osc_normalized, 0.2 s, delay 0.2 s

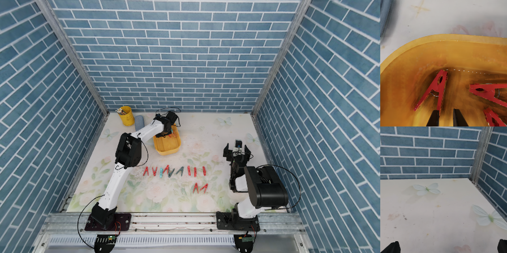R 359 -341 128, 97 -22 -13, -20 -97 11, 92. L 524 124 34, 44 34 -83, 43 -89 -13, 15. Camera -127 -67 879, 64 -1 -77, 0 -100 1

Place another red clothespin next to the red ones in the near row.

[0.000, 0.000, 0.000, 0.000, 0.000, 0.000, -1.00, -0.002, -0.009, 0.004, 0.000, 0.000, 0.000, 0.65]
